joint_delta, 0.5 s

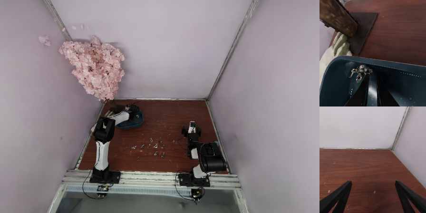R joints 3 89 11 68 10 -1, 363 -318 111, 97 -13 -22, -12 -99 7, 93. L joints -17 128 89 -31 -39 -24, 488 263 31, 43 51 -75, 33 -86 -39, 17. Camera -101 -86 930, 63 3 -77, 3 -100 -1

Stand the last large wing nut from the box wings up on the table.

R500500500500500500499 L503495502505482500499
